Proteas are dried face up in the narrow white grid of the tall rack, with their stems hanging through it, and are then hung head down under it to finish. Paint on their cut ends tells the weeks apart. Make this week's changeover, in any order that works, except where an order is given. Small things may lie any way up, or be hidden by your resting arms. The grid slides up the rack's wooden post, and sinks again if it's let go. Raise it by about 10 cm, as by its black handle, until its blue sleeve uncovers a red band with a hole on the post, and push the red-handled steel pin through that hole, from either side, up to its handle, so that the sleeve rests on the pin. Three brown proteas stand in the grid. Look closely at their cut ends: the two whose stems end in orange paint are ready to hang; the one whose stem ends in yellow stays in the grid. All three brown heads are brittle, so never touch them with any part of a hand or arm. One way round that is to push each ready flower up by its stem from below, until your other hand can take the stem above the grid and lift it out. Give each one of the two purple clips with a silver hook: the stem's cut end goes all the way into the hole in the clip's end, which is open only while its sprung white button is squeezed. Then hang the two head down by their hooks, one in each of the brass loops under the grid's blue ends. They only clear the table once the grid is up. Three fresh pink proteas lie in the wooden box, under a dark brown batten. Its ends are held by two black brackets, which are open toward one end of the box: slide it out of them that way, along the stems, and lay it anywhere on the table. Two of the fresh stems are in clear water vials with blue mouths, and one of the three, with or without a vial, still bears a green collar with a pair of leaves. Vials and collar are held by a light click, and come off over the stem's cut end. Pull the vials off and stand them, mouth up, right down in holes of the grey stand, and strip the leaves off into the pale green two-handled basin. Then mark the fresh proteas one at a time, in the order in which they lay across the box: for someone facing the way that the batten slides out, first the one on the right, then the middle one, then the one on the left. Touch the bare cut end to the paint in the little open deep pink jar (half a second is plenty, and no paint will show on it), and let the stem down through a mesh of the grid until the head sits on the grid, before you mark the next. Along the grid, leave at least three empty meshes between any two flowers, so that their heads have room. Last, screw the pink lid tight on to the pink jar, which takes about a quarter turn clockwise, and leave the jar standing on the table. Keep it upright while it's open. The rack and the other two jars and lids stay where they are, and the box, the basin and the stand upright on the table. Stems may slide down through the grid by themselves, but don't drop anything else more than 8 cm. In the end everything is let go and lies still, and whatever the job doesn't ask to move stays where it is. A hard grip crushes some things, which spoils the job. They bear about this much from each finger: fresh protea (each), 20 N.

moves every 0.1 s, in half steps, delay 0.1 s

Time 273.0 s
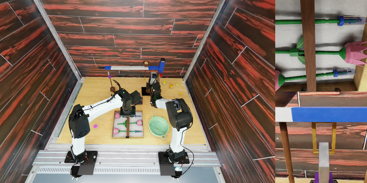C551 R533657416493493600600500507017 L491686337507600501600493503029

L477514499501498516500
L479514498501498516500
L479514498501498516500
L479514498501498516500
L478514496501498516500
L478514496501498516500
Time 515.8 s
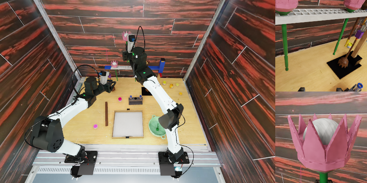C551 R486586410466484592594501535008 L461647391556523579583483446033

R479588569488504493500 L510470524500504492500
R483592553488502495500 L510472524499504490500
R488582535488502495500 L510474524497504490500
R492562528494502500500 L510474524497506490500
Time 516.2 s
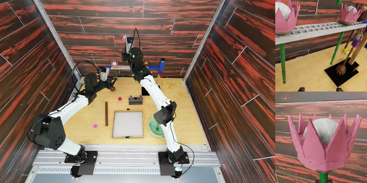C551 R483598418466491594594499534008 L463641394559519579581482444033

R501526516 L510476524497506490500
R505506511504502505500 L510476524498506492500
R506498506504502505500 L510478524498506492500
R506498506504502505500 L509480522498504492500
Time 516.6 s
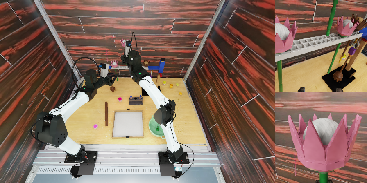C551 R482601419466492594594499534008 L465635397561516578579481442033

R506500506 L508484520498504492500
R506502506 L506488519498504492500
R506502506 L505492517496504493500
R506504506 L504496513496502495500
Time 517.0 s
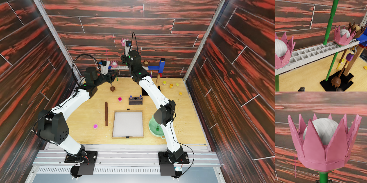C551 R482600419466491594594499534008 L466632399563514577578480440033

R506504506 L502496514496502495500
R506504506 L503494516496502495500
R506504506 L503494516496502495500
R506504506 L502498514496502495500
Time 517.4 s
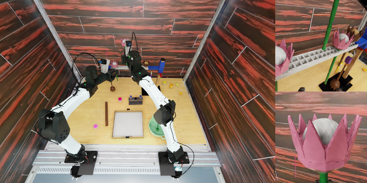C551 R482601419466491594594499534008 L466630400563512577577479440033

R506504506 L501504510494502495500
R508500506 L500508508495502497500
R506502505 L499508509
R506502505 L499508509
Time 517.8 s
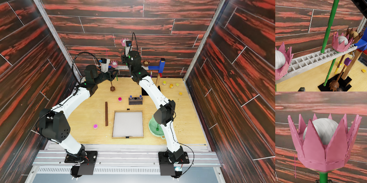C551 R483601420467491594594499533008 L467629401563512576577479440033

R506502505 L499506509
R506502505 L499506509
R506502505 L499506509
R506502505 L499506509
R505502503 L499506509
L499506509
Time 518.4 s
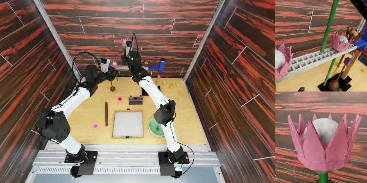C551 R483602420467491594594500533008 L467629401564513576577478440033

R501496498 L498506507
R501490498 L499504504
R501490496
R501490496
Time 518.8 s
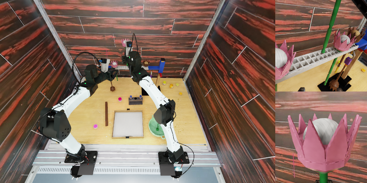C551 R483602421467491594594500533008 L466630402564513576576477440033

R501490496
R501490498
R501492498
R501490496
R501492496
R501492496
R501492496
R501492496
R501492498
R501492496
R501498498
R501504502
R501506502
R502504501
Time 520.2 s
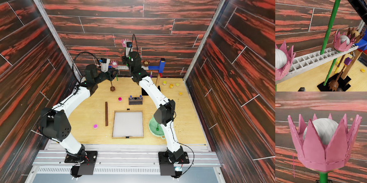C551 R483604421467491594594500533008 L466630402564513576576477440033

R502502501
R502496499
R503488495
R503484495
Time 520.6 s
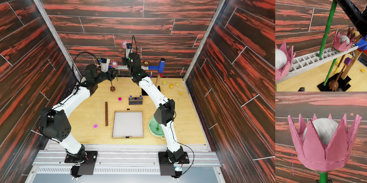C551 R483606422468492594595500532008 L466630402564513576576477440033

R503486495
R503488495
R503488495
R502488493
R502488493
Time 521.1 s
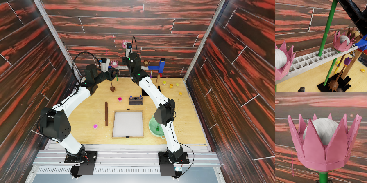C551 R483605422468491594595500532008 L466630402564513576576477440033

R502488493
R503488495
R502486493
R502486493
R502486493
R503486495
R502486493
R503488495
R501488496
R501490496
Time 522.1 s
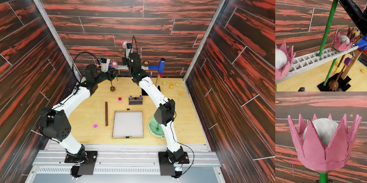C551 R483605422468491594595500532008 L466630402564513576576477440033

R501490496
R501490496
R501490496
R501490496
R501490496
R501490496
R501492496
R499496498
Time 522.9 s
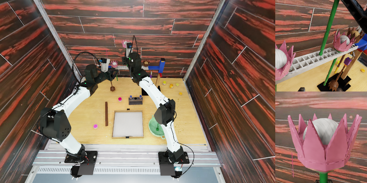C551 R483604421468491594595500532008 L466630402564513576576477440033

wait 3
R501502502
R502504501
R502510501
R503514503497500497500
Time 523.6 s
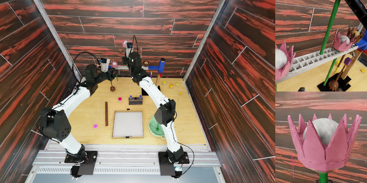C551 R484604421468490594595500532008 L466630402564513576576477440033

R501516504
R497518505
R495524506497500497500
R494530506494500495500
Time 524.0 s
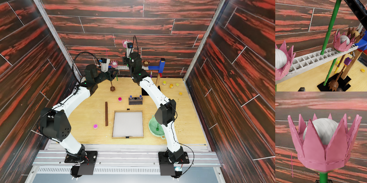C551 R484605421468491594595500532008 L466630402564513576576477440033

R494532506494500495500
R495526506494500495500
R494530506494500495500
R492532507494500495500
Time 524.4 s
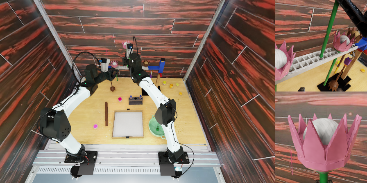C551 R484606422468492594595500532008 L466630402564513576576477440033

R492536507492500494500
R492542507492500494500
R490546509489498493500
R488550510489498493500
R488550510489500493500
R490550509489500493500
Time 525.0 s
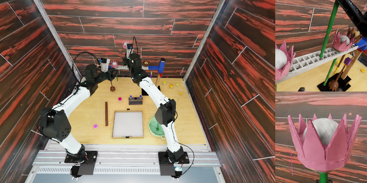C551 R484606422468492594595500532008 L466630402564513576576477440033

R490544509489500493500
R490538507492498494500
R490538507492498494500
R490538509492500494500
R490538509492500494500
R490538509492500494500
R490538509492500494500
R490538509492500494500
R490538507492498494500
R490538507492498494500
R490538507492500494500
R490538509492500494500
R490538509492500494500
R490538507492500494500
R490538507492498494500
R490538507492498494500
R490538509492498494500
R490538509492500494500
R490538509492500494500
R490538509492500494500
R490538509492500494500
R490538509492500494500
R490538509492500494500
R490538507492498494500
R490538507492498494500
R490538507492498494500
R490538509492500494500
R492538509492500494500
R494526506493500496500
R495516506495500497500
R497504503498500499500
R498494501
R491488499500498500500
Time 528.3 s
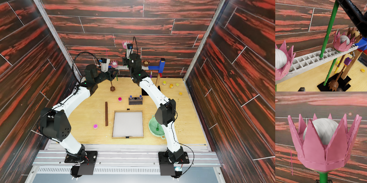C551 R484606421468492594595500532008 L466630402564513576576477440033

R486482494
R485492498
R487506504
R485518507
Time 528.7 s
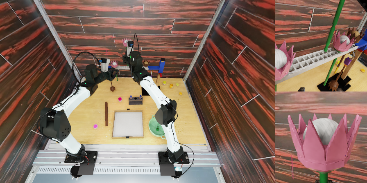C551 R485601420468490594595500532008 L466630402564513576576477440033

R484524509
R484522509
R484522509
R484520509
R484520509
R484520509
R483518507
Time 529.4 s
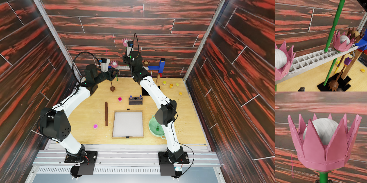C551 R485602420468491594595500532008 L466630402564513576576477440033

R485516507
R485516507
R485516507
R483516507
R485516507
R485514507
R489510504
R489508504
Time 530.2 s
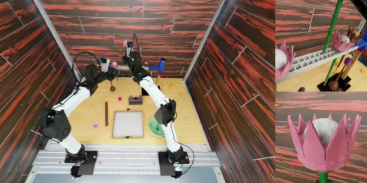C551 R484603421468492594595500532008 L466630402564513576576477440033

R489508504
R490508503
R489508504
R489508504
R489508504
R489508504
R490508503
R485510505
R481514506
R481514506
R485514505
R495506504
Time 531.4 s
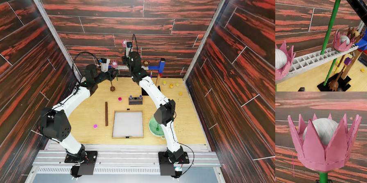C551 R483604421467492594594500533008 L466630402564513576576477440033

R503500503
R506500505
R506500505
hold
hold
hold
R498500499
R493502496
R493502496
R493502498
R496502499
hold
hold
hold
R496502499
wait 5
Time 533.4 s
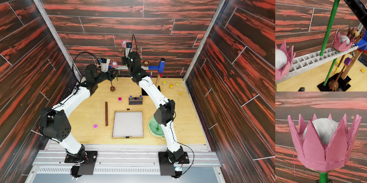C551 R482604421467492594594500533008 L466630402564513576576477440033

hold
hold
hold
hold
hold
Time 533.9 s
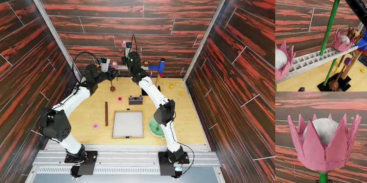C551 R482603421467491594594500533008 L466630402564513576576477440033

R501504502
R496510501
R494514500
R494512500498500499500
R495506497
R498504499498500499500
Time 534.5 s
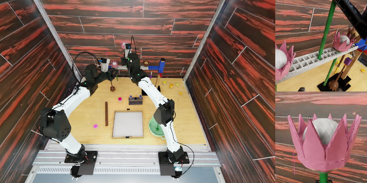C551 R481606421467493594595500533008 L466630402564513576576477440033

R498510501
R501516502495500497500
R499522504494500495500
R499522504494500495500
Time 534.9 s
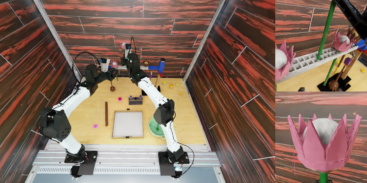C551 R481606421468492594595500533008 L466630402564513576576477440033

R500528506492500494500
R500534506489500493500
R500540508489500493500
R499546509489500491500
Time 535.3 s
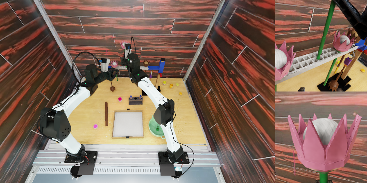C551 R481606421468492594595500533008 L466630402564513576576477440033

R500500500500500500500
hold
hold
hold
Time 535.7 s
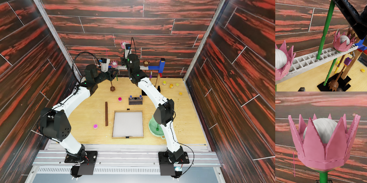C551 R481606421468490594595500532008 L466630402564513576576477440033

R500502500500500500500
R500500500
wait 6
R506492498
R510486499502502501500
R515484495504502501500
R518482490507502502500
R520482490507502504500
R517482488
R516482491
R514482491
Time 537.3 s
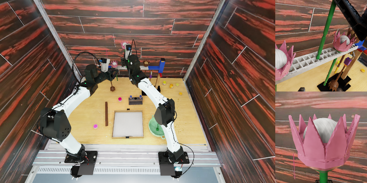C551 R482606421468487594595501532008 L466630402564513576576477440033

R514482491
R512482492
R508484493
R506484494
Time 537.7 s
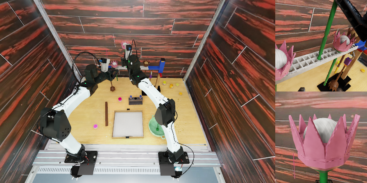C551 R482606421468488594595501532008 L466630402564513576576477440033

R506482494
R506484494
R506484494
R506484494
R506484494
R506484494
R506484494
R507484496
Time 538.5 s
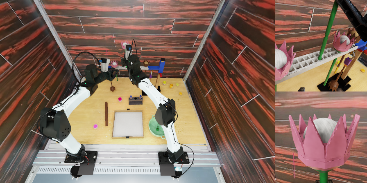C551 R482606420468488594595501532008 L466630402564513576576477440033

R505486496
R505484496
R505484496
R505484496
R505484496
R505484496
R505484496
R505484496
R505484496
R505484496
R507478496504500501500
R509474495
R509476495
R508480498
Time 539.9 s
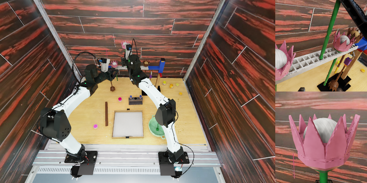C551 R483605420468488594595500532008 L466630402564513576576477440033

R503486497
R498494499
R495496497
R495496497
R496496499
R498496501
R498496501
R498496499
R498496499
R498496501
hold
hold
R498496501
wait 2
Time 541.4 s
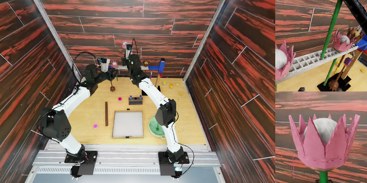C551 R483604420469487594595500532008 L466630402564513576576477440033

hold
hold
hold
hold
